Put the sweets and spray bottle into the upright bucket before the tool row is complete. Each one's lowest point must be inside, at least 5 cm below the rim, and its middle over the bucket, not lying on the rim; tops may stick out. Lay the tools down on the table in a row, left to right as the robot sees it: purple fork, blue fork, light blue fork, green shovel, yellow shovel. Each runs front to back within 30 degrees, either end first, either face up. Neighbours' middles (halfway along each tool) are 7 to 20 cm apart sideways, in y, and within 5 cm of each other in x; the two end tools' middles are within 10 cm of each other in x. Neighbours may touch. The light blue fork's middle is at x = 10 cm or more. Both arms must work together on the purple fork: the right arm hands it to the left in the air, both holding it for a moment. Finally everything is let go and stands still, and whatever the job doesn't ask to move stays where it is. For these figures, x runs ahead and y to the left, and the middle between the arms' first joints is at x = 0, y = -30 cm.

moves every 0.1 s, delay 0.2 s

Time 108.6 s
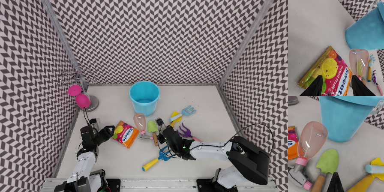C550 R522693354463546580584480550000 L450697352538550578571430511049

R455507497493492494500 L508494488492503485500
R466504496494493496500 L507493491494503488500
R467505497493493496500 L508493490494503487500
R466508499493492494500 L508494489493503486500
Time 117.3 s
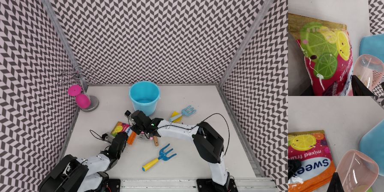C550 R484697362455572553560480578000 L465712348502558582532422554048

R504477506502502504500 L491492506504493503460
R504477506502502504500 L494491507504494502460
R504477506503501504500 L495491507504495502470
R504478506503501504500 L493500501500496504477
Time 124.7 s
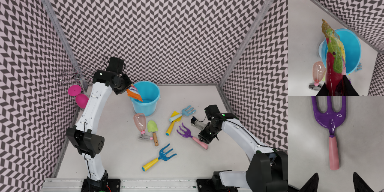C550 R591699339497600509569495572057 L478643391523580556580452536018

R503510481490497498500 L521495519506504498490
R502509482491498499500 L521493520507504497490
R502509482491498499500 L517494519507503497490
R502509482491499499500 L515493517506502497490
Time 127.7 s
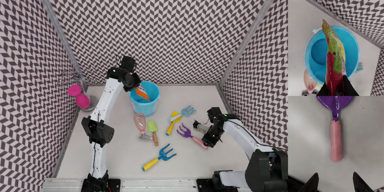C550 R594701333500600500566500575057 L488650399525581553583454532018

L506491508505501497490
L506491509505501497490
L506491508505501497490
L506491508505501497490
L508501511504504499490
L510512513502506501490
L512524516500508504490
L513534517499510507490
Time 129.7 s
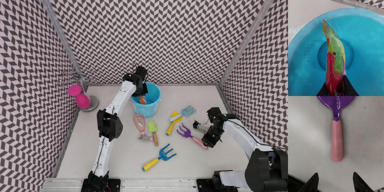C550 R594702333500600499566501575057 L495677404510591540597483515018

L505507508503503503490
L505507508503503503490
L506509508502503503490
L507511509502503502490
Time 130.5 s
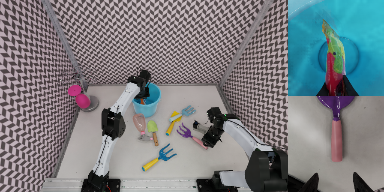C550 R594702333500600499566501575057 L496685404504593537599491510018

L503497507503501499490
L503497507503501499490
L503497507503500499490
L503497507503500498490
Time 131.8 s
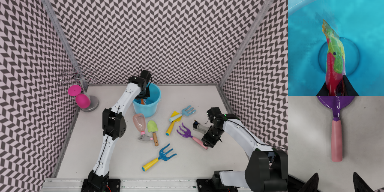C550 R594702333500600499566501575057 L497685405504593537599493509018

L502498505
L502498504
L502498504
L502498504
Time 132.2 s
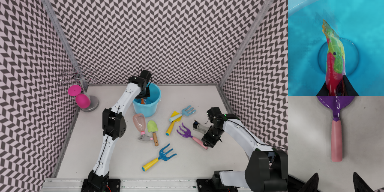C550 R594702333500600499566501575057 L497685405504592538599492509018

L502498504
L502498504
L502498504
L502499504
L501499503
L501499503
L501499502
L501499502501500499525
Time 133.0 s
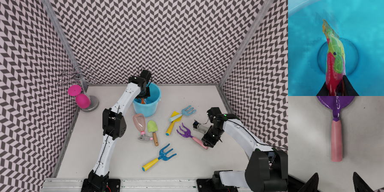C550 R594702333500600499566501575057 L497685406504592539599492509018

L501499502501500499525
L501500502501500500521
hold
L499501498
L499502498
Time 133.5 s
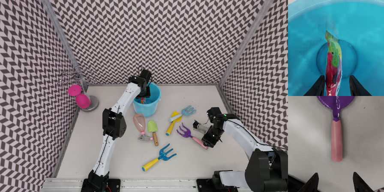C550 R594702333500600499566501575057 L498684407505591540599491509042

L498490495501500500500
L498479493503500499500
L497466488504500498500
L496454482505500498500
L494444478506500497500
L492444473505500498500
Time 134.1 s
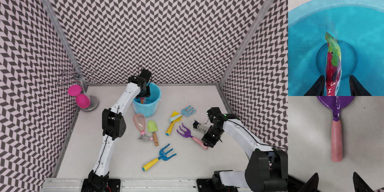C550 R594702333500600499566501575057 L498682407506590542599490508042

L485451466503499499500
L479459460501498501500
L481473458501497503500
L486482461502497503500
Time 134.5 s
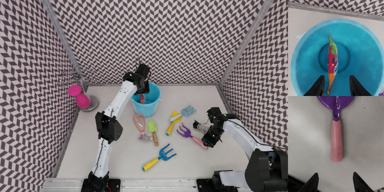C550 R594702333500600499566501575057 L496665402509587549599486507042

L492491464504496503540
L495494468506495502540
L496495468508493502532
L496494468510492502512
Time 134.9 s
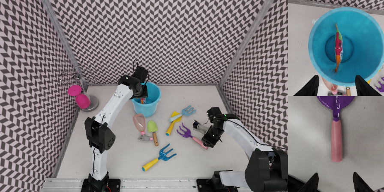C550 R594702333500600499566501575057 L493662388505587550599491507081

L498494464512491502507
L499495461513490503500
L499496462514490503500
L499498462514489503500
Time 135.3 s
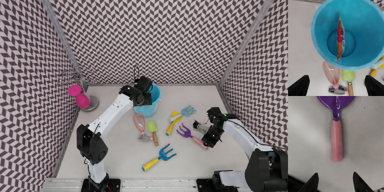C550 R594702333500600499566501575057 L494663375499583556599494509092

L499501463514488503500
L499503462514487503500
L496502472511488502500
L493511478512488502500
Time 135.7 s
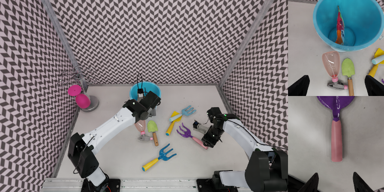C550 R594702333500600499566501575057 L498664364494577564599497512092

L491520481512487503500
L491529477513487504500
L494519483511490503500
L492522491511490502500
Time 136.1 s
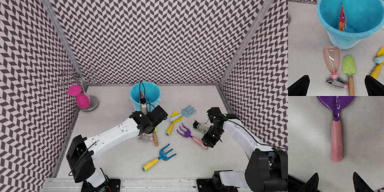C550 R594702333500600499566501575057 L500670355487570570598500519092

L490529498511490502500
L489541498509491504500
L492536497507493504500
L494528499507494502500
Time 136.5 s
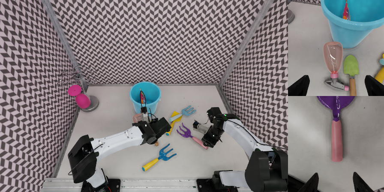C550 R594702333500600499566501575057 L500681351480563575597501526092

L494521500508495501500
L493521500507495502500
L492520499506496503500
L492517499505496503500
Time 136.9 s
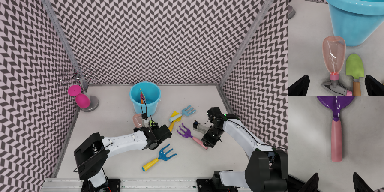C550 R594702333500600499566501575057 L500688352477560577596500529092

L491514498504497503500
L491512498503497504500
L490512497503497504500
L490513496503497505500
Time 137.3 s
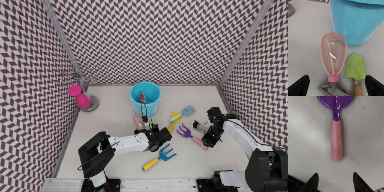C550 R594702333500600499566501575057 L501693352476557578595499530092

L489513495502497505500
L489511495502498505500
L488507496501498504500
L488505496501498505500
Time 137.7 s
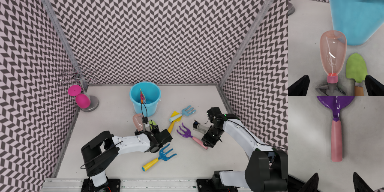C550 R594702333500600499566501575057 L501696352475556579595498532092

L489504496501498505500
L489504496501498505500
L489504496501498505500
L489503496501498505500
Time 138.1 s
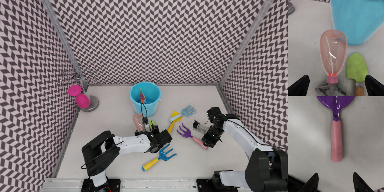C550 R594702333500600499566501575057 L501696352474555579595498532092

L489503496501499505500
L489503496500499505500
L489503495500499505500
L489504495500499505500
L489504495500499505500
L488504495500499505500
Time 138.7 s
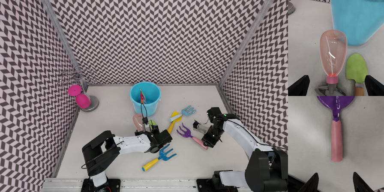C550 R594702333500600499566501575057 L501696353474555580595497532092

L488504495500499505500
L488504495500499505500
L489503495500499505500
L488503495500499505500
L490502496500499505500
L491501496500499504500
L491501496500499504500
L492501496500499504500
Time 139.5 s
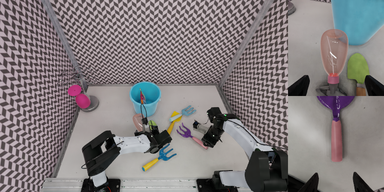C550 R594702333500600499566501575057 L500697352474555580595498532092

L492501497500499504500
L492501497500499504500
L492501497500499504500
L492501497500499504500
L492501497500499504500
L493501497500499503500
L494501497
L496501498
L498501498
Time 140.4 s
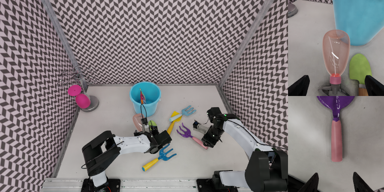C550 R594702333500600499566501575057 L499697352472554579594500533092

L498500499
L498500499
L496509508
L494517517500502500500
L493524524
L494525527
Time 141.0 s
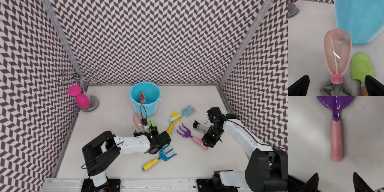C550 R594702333500600499566501575057 L498699352472554580595501533092

L502518521500503498500
L506515518500504497500
L506514517499504497500
L504515516499503497500
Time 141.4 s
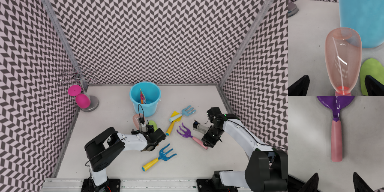C550 R594702333500600499566501575057 L494705358469552579594504534092

L503513512498503498500
L503511510498503498500
L504510509498503498500
L502511510498502498500
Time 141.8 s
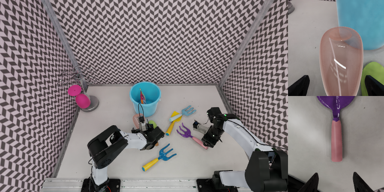C550 R594702333500600499566501575057 L494708362470552580594503533092

L501512509498502498500
L502511509498502498500
L502511508499503498500
L502509507499503498500
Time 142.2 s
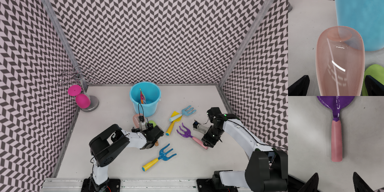C550 R594702333500600499566501575057 L493710364470552580594503533092

L503507505498503498500
L504505505498502497500
L504504504498502497500
L504504504499502498500
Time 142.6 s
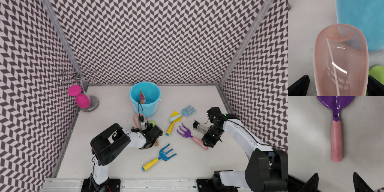C550 R594702333500600499566501575057 L493712365471552580595503532092

L504503504499502498500
L504503503499502498500
L503503503498502498500
L503503503498502498500
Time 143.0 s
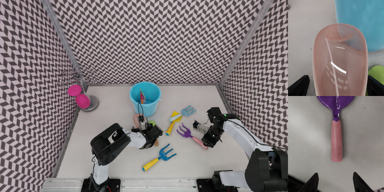C550 R594702333500600499566501575057 L493712365471552580595503532092

L503503503498502498500
L503503503498502498500
L503503503499502498500
L503503503
L503502502
L502502501
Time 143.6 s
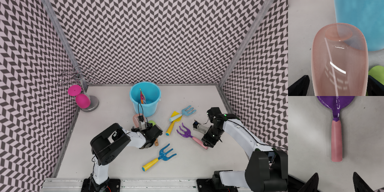C550 R594702333500600499566501575057 L493712366473553580595502531092

L501503500
L501503500
L501503500
L500503500
L501503500
L500503500
L500503500
L500503500
L500503500
L500503500
L500503500
L500502500
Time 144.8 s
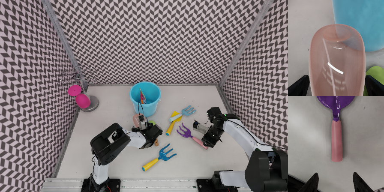C550 R594702333500600499566501575057 L494712366473553580595501531092

hold
hold
hold
L500500500500499500460
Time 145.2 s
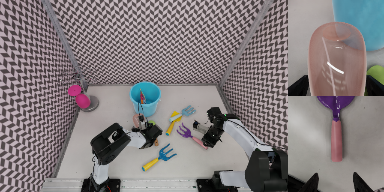C550 R594702333500600499566501575057 L494713366474554580595502530092

L500500500500499500460
L500500500500500500460
L500500500499500500460
L500500499499500500460
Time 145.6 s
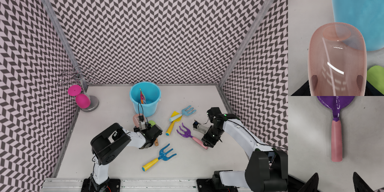C550 R594702333500600499566501575057 L494713366474553580595501530064

L500500499499500500460
L500500499499500500460
L500500499499500500460
L498478491498498496490
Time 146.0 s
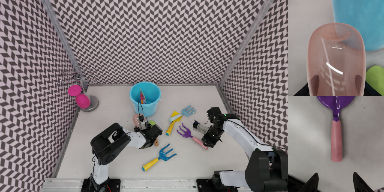C550 R594702333500600499566501575057 L494713366474553580595501530060

L497455482496497491490
L497434475496496486490
L499419474497495482490
L500420471496495482490
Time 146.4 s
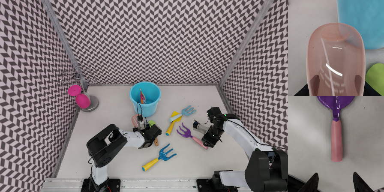C550 R594702333500600499566501575057 L492708363474557578595500532059

L496429468494495484490
L499434468492494485490
L504434470491494484490
L518435479491494482490
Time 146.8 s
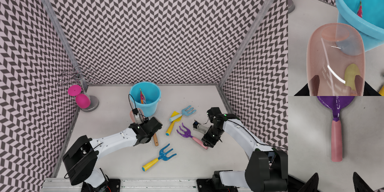C550 R594702333500600499566501575057 L494682357483562576592482535059

L527438484491493481490
L533448501490493481490
L536459515489493481490
L526474525489494483490
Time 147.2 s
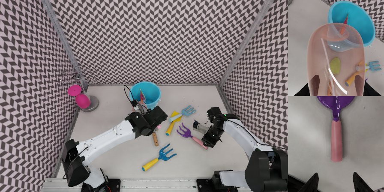C550 R594702333500600499566501575057 L502659354494569573584465541059

L515481530491494484490
L509484531492495485490
L508486521494497488490
L510487524495498488490
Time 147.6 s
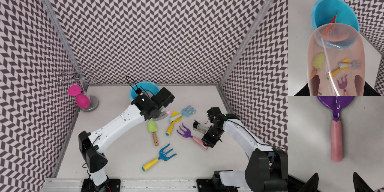C550 R594702333500600499566501575057 L511649365502576565573454551059

L508488527496499488490
L509486535496498487490
L506489528497498489490
L504494528498499489490
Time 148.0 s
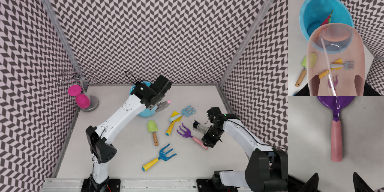C550 R594702333500600499566501575057 L513647374508578562567449555059

L502500528499500488490
L503499535500500486490
L504496533502500487490
L505497528503501489490
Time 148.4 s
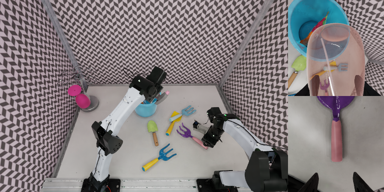C550 R594702333500600499566501575057 L512648384513579560560446559059

L505499520502502492490
L505500517502502494490
L504504516501502496490
L503503515502501496490
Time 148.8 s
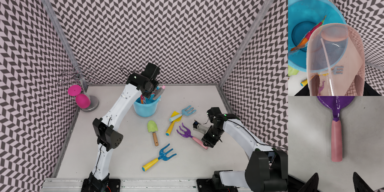C550 R594702333500600499566501575057 L510650393518579559554442561059

L502498514503501496490
L503494512504501496490
L503496511503501497490
L503499511502501497490
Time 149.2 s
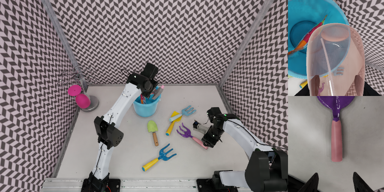C550 R594702333500600499566501575057 L510654396519580557553443563059

L502500511502501497490
L503495510503501497490
L504491508504501497490
L505491506504502497490
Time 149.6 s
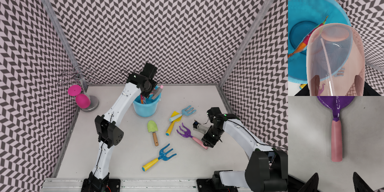C550 R594702333500600499566501575057 L509656397519581555552444564059

L505490506504502497490
L505490505504501498490
L504490505504501498490
L504490505504501498490
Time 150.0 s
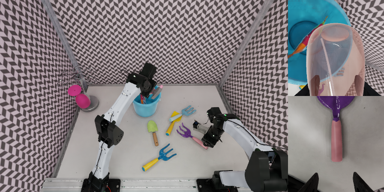C550 R594702333500600499566501575057 L509657398520581555552444564059

L504490505504501498490
L504490505504501498490
L504490505504501498490
L504490505504501498490
L504490505504501498490
L504491504504500498490
L503493503503500498490
L502496502
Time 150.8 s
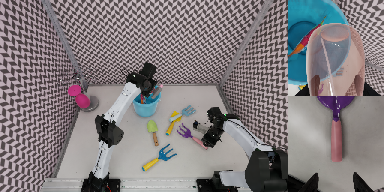C550 R594702333500600499566501575057 L509656399521580556553442563058

L501497501
L501497500
L501498500
L501498500
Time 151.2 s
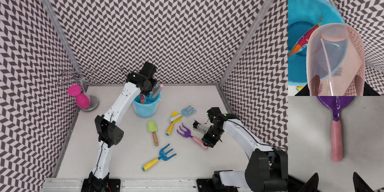C550 R594702333500600499566501575057 L510655399522579557552441562058

L501498500
L501498500
L501498500
L501498499
L501498499
L501498499
hold
R501512500 L501508503497499496490
R501524500 L502518507493498492490
R501534500 L504529510490497490490
R500537500 L505540512487496490490
R500534504 L508546510486497490490
R500531507503500500500 L510543508486497490490
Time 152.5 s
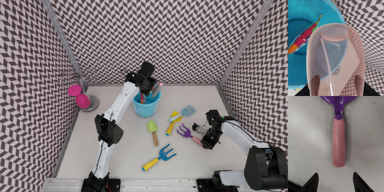C550 R594710332500600496566503575057 L510659402527580554547440565058

R500522507503500500500 L508529504489497492490
R500513507503500500500 L507523504491497492490
R500506505503499500500 L506517504493497492490
R500504502 L505514504494497492490
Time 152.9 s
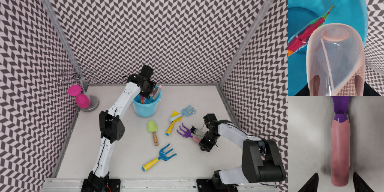C550 R594717333500600497566502575057 L512671405531584544542446573058

R501504499 L503512503495497494490
R501504498 L503515502494498496490
R501504497 L503517501493498497490
R501504497 L503518501493498497490
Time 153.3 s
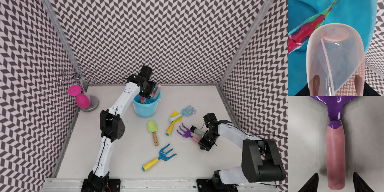C550 R594717334500600499566501575057 L512672406535583543538445575058

R501504497 L501516501493497497490
R500504497 L499514500494497497490
R501504497 L499512501494497497490
R501504497 L498511500495497498490
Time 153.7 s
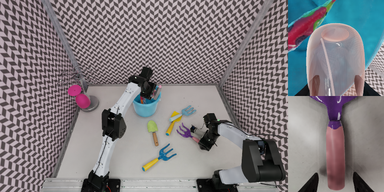C550 R594717334500600500566500575057 L514677407538584540536447577058

R501504497 L498510500495497499490
R501504497 L498508499496498499490
R501504496 L498507499496498499490
R500503497 L497506498497498500490
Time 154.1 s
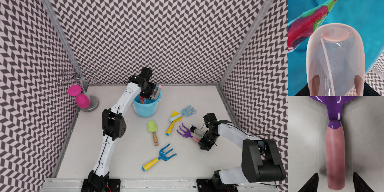C550 R594717334500600500566500575057 L514678407538584539535448578058

R500502499 L497506498497498500490
L497507498497498500490
L497507498497498500490
L497507498497498500490
